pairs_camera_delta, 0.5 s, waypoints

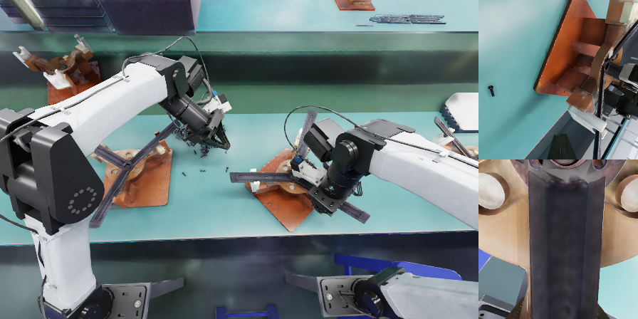R 218 110 514, 9 56 83, 75 -59 31, 45. L -36 -39 533, 66 56 51, 68 -17 -71, 2. Camera 586, 2 -47 -88

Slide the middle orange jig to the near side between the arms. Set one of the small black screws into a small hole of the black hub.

R: position x=-73 y=+21 z=-31 rotation rx=+3.1 ry=-5.3 rz=-2.0 grip=-45 | L: position x=+7 y=-24 z=-43 rotation rx=-7.4 ry=+5.0 rz=-16.3 grip=-2
